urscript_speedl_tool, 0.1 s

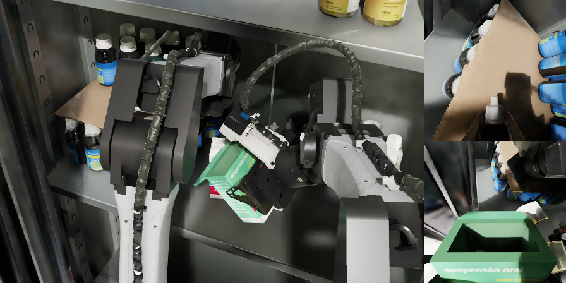R 53 537 603, -59 61 53, 52 -21 83, 76. L -98 579 802, -58 65 49, 6 -57 82, 27. Camera 709, 0 62 79, 100 0 0

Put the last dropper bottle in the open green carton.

speedl(in_tool([0.000, 0.000, 0.000, 0.00, 0.00, 0.00]), a=5) # right
rq_move(67) # right
speedl(in_tool([-0.001, 0.003, -0.005, 0.02, 0.02, 0.01]), a=5) # left
rq_move(200) # left
